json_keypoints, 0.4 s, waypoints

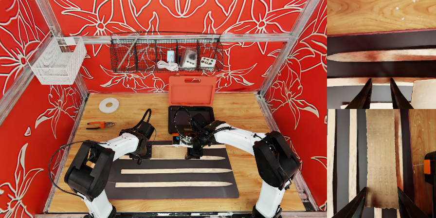R 298 -39 54, 4 43 -90, 100 -5 2, 58. L 295 179 20, 20 0 -98, -2 -100 -1, 37. Camera -124 69 875, 65 0 -76, -1 -100 -1
{"right": {"points": [292.3, -90.1, 162.5, 258.7, -37.0, 53.1, 336.5, -41.2, 54.9]}, "left": {"points": [270.3, 179.1, 137.6, 294.0, 150.9, 19.9, 295.1, 207.7, 20.2]}}

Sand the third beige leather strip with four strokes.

{"right": {"points": [296.1, -88.7, 159.3, 264.7, -35.5, 51.8, 327.1, -37.0, 51.0]}, "left": {"points": [266.8, 180.4, 127.0, 288.5, 153.1, 8.7, 289.7, 210.1, 9.5]}}
